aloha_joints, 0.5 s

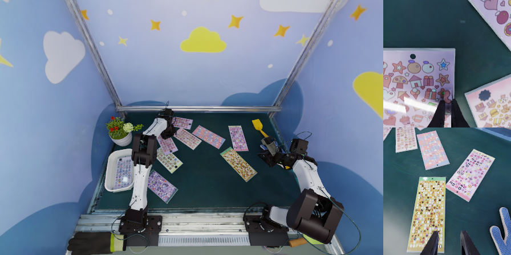R joints -26 73 49 -38 -41 -50, 304 -322 151, 61 44 -66, 58 -82 -1, 28. L joints -11 140 116 -53 -3 -40, 519 209 18, 25 1 -97, 47 -87 12, 9. Camera -123 65 893, 64 -1 -77, 0 -100 1
[-0.197, 2.437, 2.026, -0.932, -0.059, -0.701, 0.09, -0.451, 1.277, 0.847, -0.663, -0.719, -0.878, 0.30]

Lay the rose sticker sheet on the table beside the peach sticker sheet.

[-0.174, 2.650, 2.433, -1.094, -0.066, -0.745, 0.02, -0.451, 1.277, 0.847, -0.663, -0.719, -0.878, 0.30]
